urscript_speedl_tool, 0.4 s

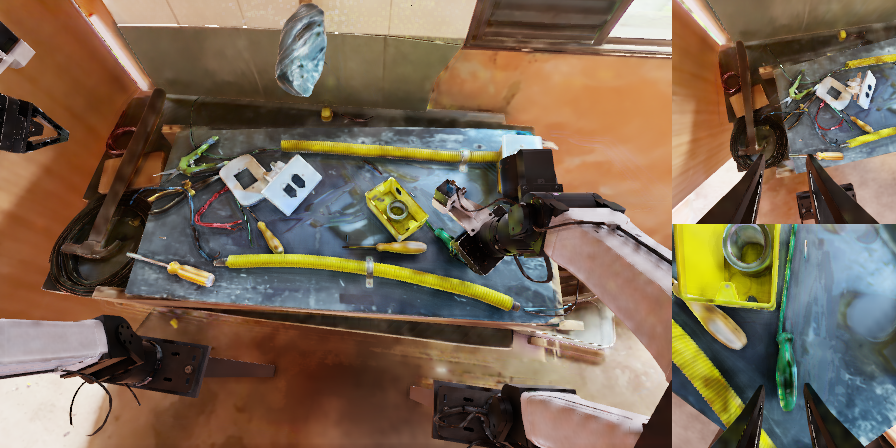R 194 597 214, -20 96 22, 76 1 65, 42. L -443 377 324, 15 89 42, 95 -1 -31, 45. Camera 638, -6 91 40, 100 6 0

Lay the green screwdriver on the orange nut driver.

speedl(in_tool([-0.008, 0.002, 0.025, -0.01, 0.01, 0.00]), a=5) # right
rq_move(141) # right
speedl(in_tool([0.000, 0.000, 0.000, 0.00, 0.00, 0.00]), a=5) # left
rq_move(132) # left
